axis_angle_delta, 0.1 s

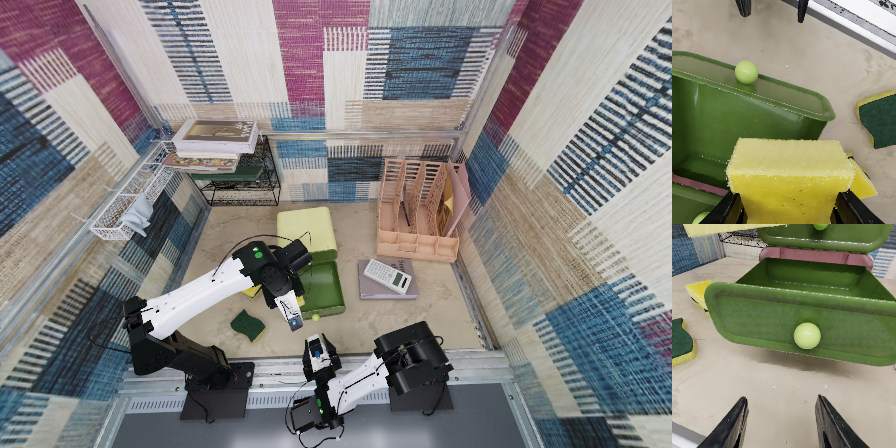R 69 5 102, 92 29 -27, 31 -95 3, 46. L 169 76 203, 9 -9 -99, -40 91 -12, 55. Camera -123 -54 893, 63 -2 -77, -3 -100 0

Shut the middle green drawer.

right position: 1.8 1.0 2.4; rotation: 0.63 -0.59 0.50 3.2; gripper: 4.6
left position: 0.1 3.7 -0.3; rotation: 0.08 -0.02 1.00 9.9; gripper: 5.0
